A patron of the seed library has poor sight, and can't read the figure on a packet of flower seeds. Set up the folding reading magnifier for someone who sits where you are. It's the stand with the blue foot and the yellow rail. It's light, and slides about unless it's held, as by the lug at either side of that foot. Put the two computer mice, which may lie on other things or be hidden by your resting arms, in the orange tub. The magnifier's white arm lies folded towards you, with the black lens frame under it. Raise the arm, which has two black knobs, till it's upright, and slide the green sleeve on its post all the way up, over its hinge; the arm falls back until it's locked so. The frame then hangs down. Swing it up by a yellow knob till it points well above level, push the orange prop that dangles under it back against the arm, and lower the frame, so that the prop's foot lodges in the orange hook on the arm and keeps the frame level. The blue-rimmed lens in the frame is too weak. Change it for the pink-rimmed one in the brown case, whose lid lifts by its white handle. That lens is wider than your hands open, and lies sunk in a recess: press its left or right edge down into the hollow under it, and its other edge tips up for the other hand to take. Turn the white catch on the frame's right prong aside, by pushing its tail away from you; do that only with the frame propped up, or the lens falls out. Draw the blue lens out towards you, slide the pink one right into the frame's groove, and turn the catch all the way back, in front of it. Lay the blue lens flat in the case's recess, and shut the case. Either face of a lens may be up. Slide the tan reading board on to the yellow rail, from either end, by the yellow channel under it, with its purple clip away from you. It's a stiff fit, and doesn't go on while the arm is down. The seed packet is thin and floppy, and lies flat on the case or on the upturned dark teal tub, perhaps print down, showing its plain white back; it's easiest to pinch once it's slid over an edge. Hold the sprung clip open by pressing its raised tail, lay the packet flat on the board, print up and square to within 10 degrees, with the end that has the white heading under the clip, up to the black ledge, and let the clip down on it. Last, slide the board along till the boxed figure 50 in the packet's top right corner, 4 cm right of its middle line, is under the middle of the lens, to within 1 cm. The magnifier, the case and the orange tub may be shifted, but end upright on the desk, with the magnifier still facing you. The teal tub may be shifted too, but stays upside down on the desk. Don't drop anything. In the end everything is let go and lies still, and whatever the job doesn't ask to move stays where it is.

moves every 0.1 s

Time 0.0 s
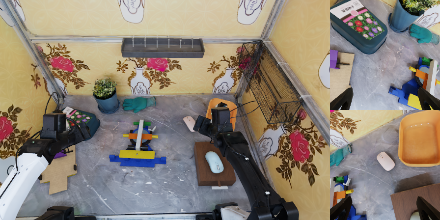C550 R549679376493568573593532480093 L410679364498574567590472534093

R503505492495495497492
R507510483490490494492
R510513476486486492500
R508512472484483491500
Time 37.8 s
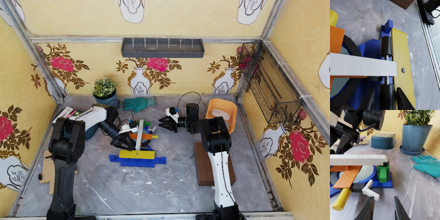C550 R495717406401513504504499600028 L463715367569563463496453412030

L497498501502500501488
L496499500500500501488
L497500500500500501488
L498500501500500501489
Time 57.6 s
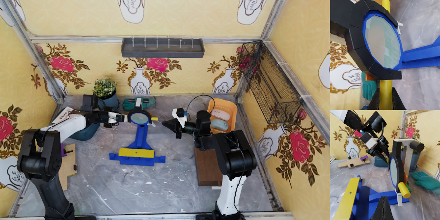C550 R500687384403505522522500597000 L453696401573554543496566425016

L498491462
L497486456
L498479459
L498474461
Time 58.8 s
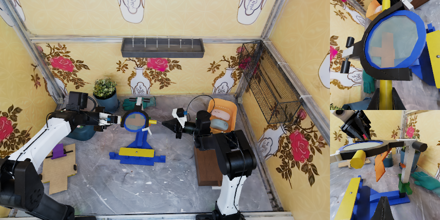C550 R500687384403505522522500597000 L452673382572557540495561421016

L500454505505501499500
L499472503504501499500
L499491498
L499498496
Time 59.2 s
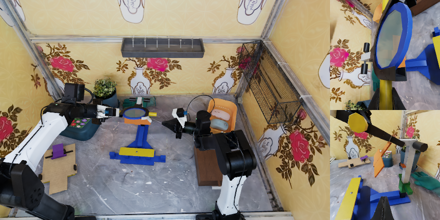C550 R500687384403505522522500597000 L452664384572555542496564424016

L499497497
L499496497
L499496498
L500495498
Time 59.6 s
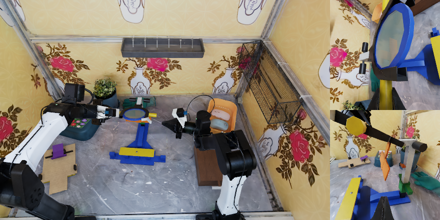C550 R500687384403505522522500597000 L452665383572556541495563422016

L501494498
L501494499
L501495499
L501496499
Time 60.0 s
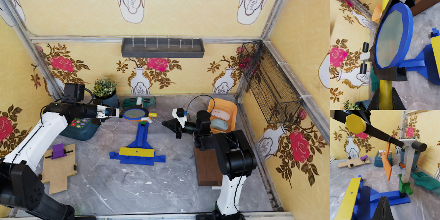C550 R500687384403505522522500597000 L452664383572556541495563423016

L501496499
L501497499
L501497499
L501498498
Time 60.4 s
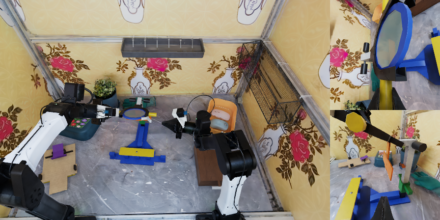C550 R500687384403505522522500597000 L452664383572555541495564423016

L501498498
L501498498
L501498498
L501498498
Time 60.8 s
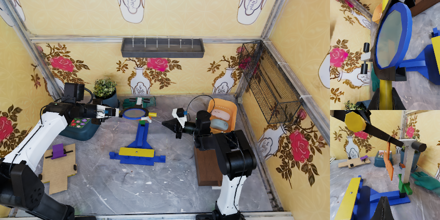C550 R500687384403505522522500597000 L452664383572555541495564423016

L501498499
L501499499
R487500503 L501499499
R475499506
R464499509
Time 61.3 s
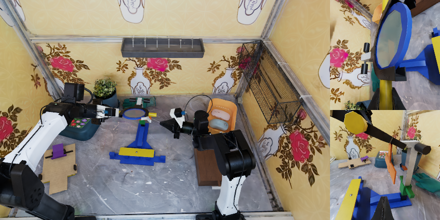C550 R495685384402504521521498598000 L452664383573555541495564423016

R460500514
R462506518497503500500
R464510520496504500500
R477510525496504500500
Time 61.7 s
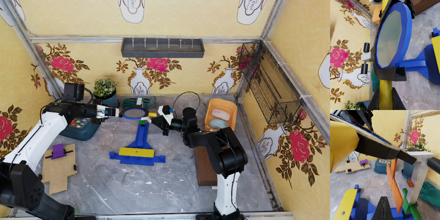C550 R483684387402503520520496598000 L452664383573555541495564423016

R489509529496503500500
R498509532496503500500
R501510532496503499500
R502511531496502499500
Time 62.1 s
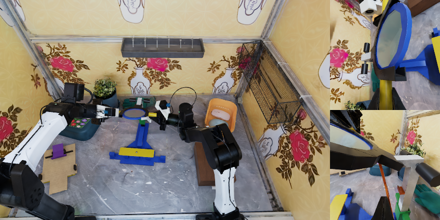C550 R481683394402503522522496597000 L452664383573555541495564423016

R502511530496501499500
R501512522496500499500
R502515514495500499500
R502516511496502499500 L500504497
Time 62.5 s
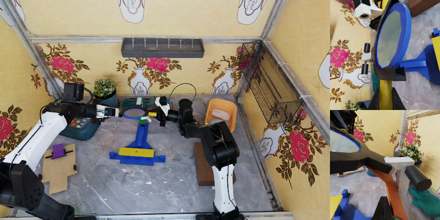C550 R481683398402503520520496598000 L452664383573555541495564423016

R503517511496503499500 L499508495
R503517511496503499500 L499513494
R503518511496503499500 L499516493
R503518511497503499500 L499517494
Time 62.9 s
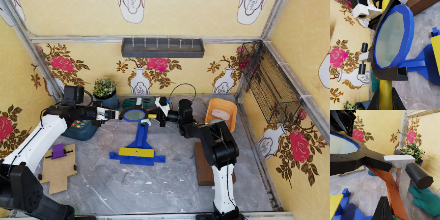C550 R481684398402503519519497598000 L452666382573554542495565424016

R503519511497504499500 L499517494
R503517511497504499500 L499513496
R503517511498504500500 L499513496
R503517511498504500500 L499514496
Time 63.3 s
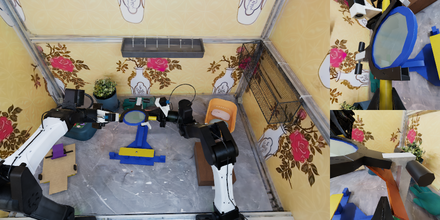C550 R480685398402503519519497598000 L452668382573554542496565425016

R503517510498504500500 L499516496
R503518510497504499500 L499517496
R504517510497504499500 L499517497
R504517510497504499500 L499517497
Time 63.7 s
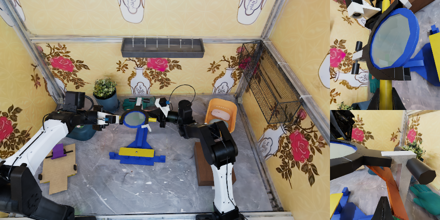C550 R480685398402503519519497598000 L451671381573553542496566425016

R503517510497504499500 L499516497497499501500
R503516509497504499500 L499513498497499501500
R504516510498504500500 L499511498497499501500
R504515509498504500500 L499510498
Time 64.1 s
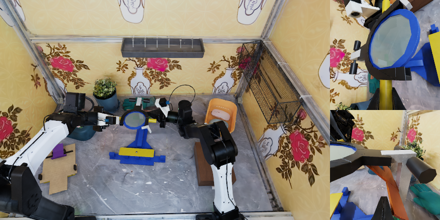C550 R480686398402503519519497598000 L451672381573553542496566425016

R504515509497504500500 L499510498
R504514509497504499500 L499511497497499501500
R504511508497504499500 L499510497497499501500
R504507508497504499500 L499508497497499501500
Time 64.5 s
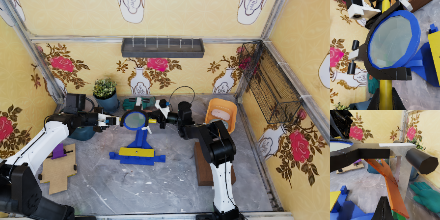C550 R481689400402504521521498598000 L451673381573553542496565425016

R503504506498503500500 L499505498
R499498499 L499504498
R495495494501497501500 L499504499
R495494494502497500500 L499504498
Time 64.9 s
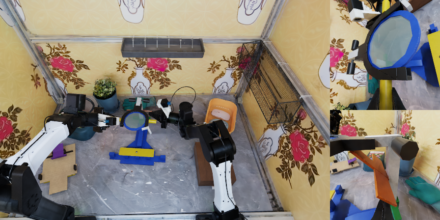C550 R483691402403505525525501597000 L451673381573553542496565424016

R496495494502497500500 L499504499
R497495495502497500500 L499504499
R497494495502497500500 L500503499
R497494496502498500500 L500503499
R498494497 L500502500
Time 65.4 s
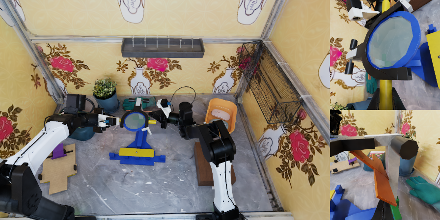C550 R483691402403505525525501597000 L451674380573554542496564423016

R498494497
R498494498
R499494498
R500494499
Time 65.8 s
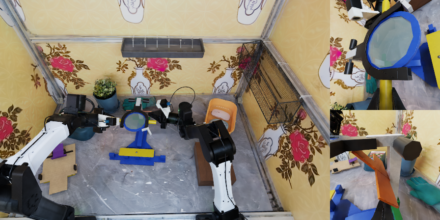C550 R482691401403505524524500597000 L451674380573554541496564423016

R500495499
R500496500
R500496500
R500497501
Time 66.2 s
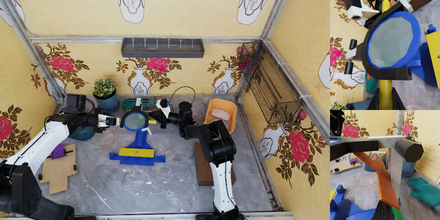C550 R482691401403505523523500597000 L451674380573554541496564423016

R500497501
R500497501
R500497501
R500498501
R500497501
R500497501
R500498500
R500498500
R500498500
R508500493
R515502485
R528503483 L500500501501500501521
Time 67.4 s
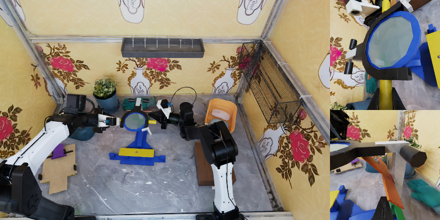C550 R483688398403504523523498597000 L452674380573555541496564423019

R537508485 L500500501501500501521
R543513490497500499500 L498499502501500500514
R543515489496499499500 L494498505
R531524478495496495540 L494497505
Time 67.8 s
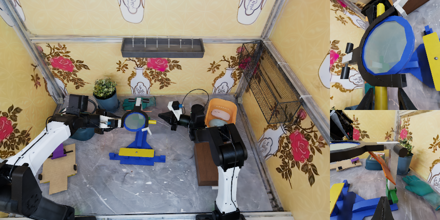C550 R496687396404503526526496596008 L453675379573556539493563423036

R521534467495493491540 L495498505
R514542460494492488524 L496498505
R508540468492493490500 L499498503
R509544467491494489500 L493493499
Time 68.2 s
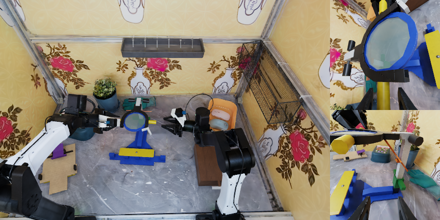C550 R500691387403511522521492597039 L452675380573555541495564423036

R511548465490494488500 L487489494
R514552458489494487500 L482485490
R513544466489495490500 L489485488
R513544464489495490500 L491483486500503499500
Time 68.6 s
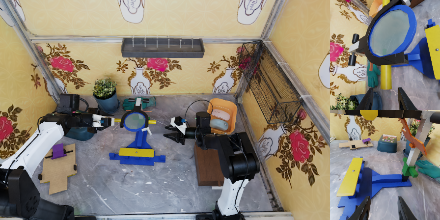C550 R503699379404522518516491598039 L446672379571555544496565424036

R514546461489495489500 L490483484499503499500
R516549454488494487500 L485482483498503499500
R514541463489496490500 L490485485498503498500
R514542462489496489500 L486496482495501501500
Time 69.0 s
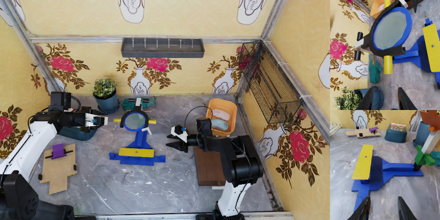C550 R506706370406531513511491599039 L440668377570556544496565424036

R515544458489496488500 L480508479492498504500
R517547453488496487500 L472515477489495507500
R514540461488497489500 L478513481491496506500
R510530472489498493500 L476518479489495508500
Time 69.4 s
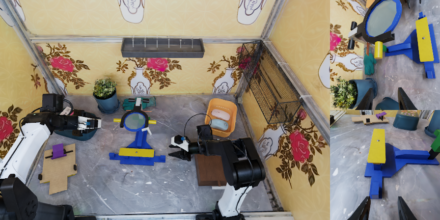C550 R509714362409541509506492599039 L433670373565562544497560420036

R507521481490499496500 L472522478488494509500
R506517483490500498500 L466525475486493510500
R505516484490500499500 L464527473485492511510
R505515484489500499500 L464529471484492512510
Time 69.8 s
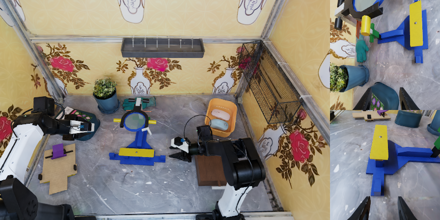C550 R509716361410543509505491599039 L421675368555571544499553415042

R505515485489500499500 L465529470484493511506
R504513487490500499500 L465529470484493511500
R502511490492500500500 L465529470484492511500
R501508493495500500500 L466529470484492511500
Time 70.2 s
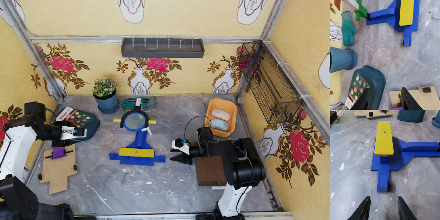C550 R511718358411545506506498600039 L409682363543581540502543410045

R500506496497500501500 L465528470484492511500
L464527470484492511500
L465527470484493511500
R499498502 L466528469483493511500
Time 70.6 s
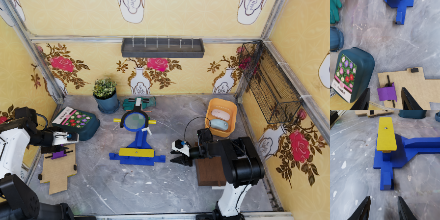C550 R511720357411545505506500600039 L397688357528589536507535407045

R499497502 L466529469482493511500
R499497502 L466529470482492510500
R499497501 L465530470482492509500
R499498501 L465531469481492509500
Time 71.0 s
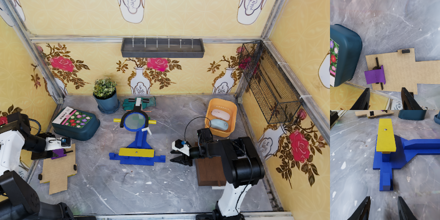C550 R511719357411544505506500600039 L384693351515595527514526404045

L465530470482492509500
L465529471482492509500
L465529472483492510500
L467527474484493509500
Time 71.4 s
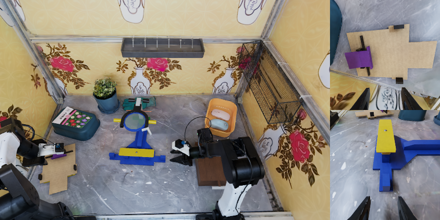C550 R511719357410544505505499600039 L373700344502599516522515404045

L477522478487495507500
L481519481488496505500
L484517482489497504500
L485517483489497503500
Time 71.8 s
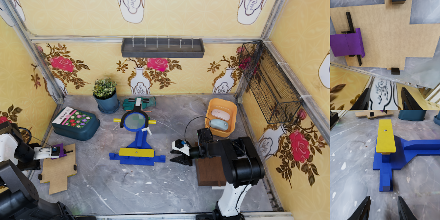C550 R511719357410544505506500600039 L365704341494599510526511404045

L488517483489497503500
L491515485490498502500
L494514485491498501500
L495514486491498500500
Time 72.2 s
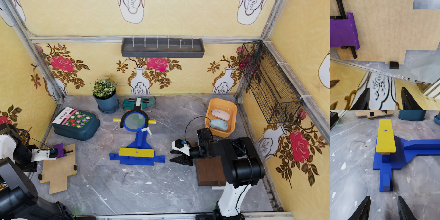C550 R511719357410544505506500600039 L361706339489599506528508404045

L496514486491498500500
L496514486491498499500
L497513486492498499500
L500511487493499498500
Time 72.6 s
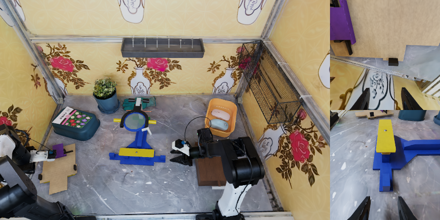C550 R511719357410544505506500600039 L358707338487599503530507405045

L503510489493500498500
L505510490493500497500
L505510490493500497500
L506510490494500497500
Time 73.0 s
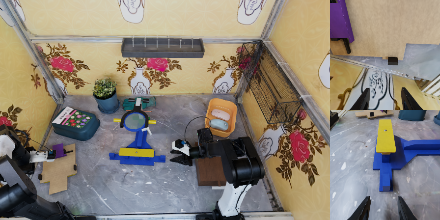C550 R511719357410544505506500600039 L358708337487599501531505405045

L506508491494500497500
L505505493496500498500
L503502496497500498500
L502500497
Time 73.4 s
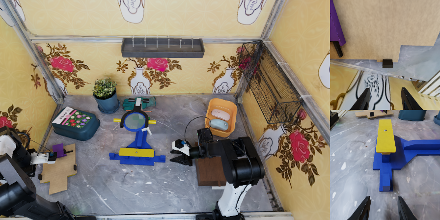C550 R511719357410544505506500600039 L359709335488599497531501405045

L502500498
hold
hold
hold
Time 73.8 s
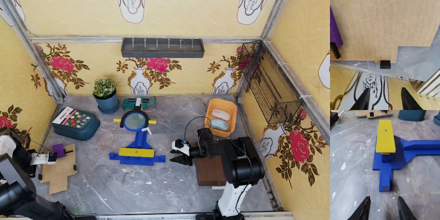C550 R511719357410544505506499600039 L359710335489599496531500405045

L499499501
L499499502
L499499502
L499499502
L499499501
L499499501
R492503501 L498510501501501501500
R484507502499499499500 L498522501
R477510504 L498533500
R474512505501499499500 L497540499
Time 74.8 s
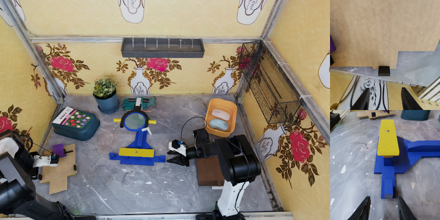C550 R506721356410543502503502600039 L360716334490599495530498405045

R475512509 L494539501
R476511510503502499500 L491537503503501502500
R484507510503502499500 L491525505503501503500
R492503509504503499500 L493513505503501503500
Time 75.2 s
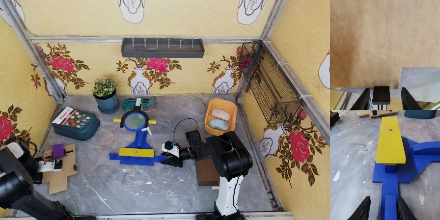C550 R499724357410543500502503600039 L359726334491599495530498405045

R498500509504503499500 L494504505503501503500
R499500508504502499500 L497503502
R499501505503502499491 L499503500501501501491
R500501504503502498491 L500503499501501500491
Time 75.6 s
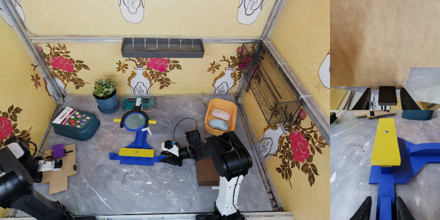C550 R499724358410543502503501600034 L358726335489599497530500404040

R500502503502501499482 L500502498500501500482
R500502501501501499482 L500501499500500500482
R500501499500500499483 L500501499500500500482
R500501499500500499488 L501500499500500500485
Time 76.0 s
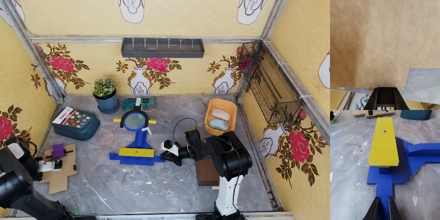C550 R498724359410544503504500600014 L358727335489599497529501404022

R500501500500500499489 L501500499500500500485
R500501500500500499494 L501501499500500500491
R501501500500500499494 L501501499500500500491
R501501500500500499494 L513501498500498500491
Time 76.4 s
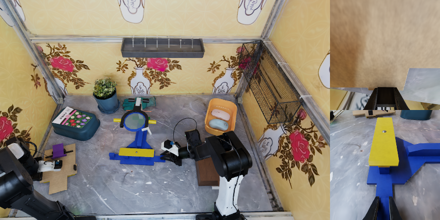C550 R498724359410544503504500600014 L358727335488599497529501404022

L525501497500496500490
L533501496500495499490
L536501497499495498490
L531501497499494497490
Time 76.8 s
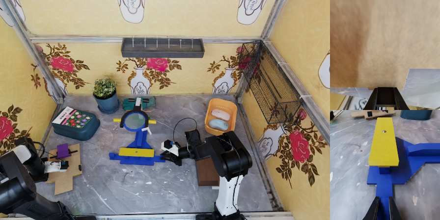C550 R498724359410544503504500600014 L365727334486599498531503405022

L522501497499494497490
L520501496499495496490
L520501496499495496490
L522501496499496496490
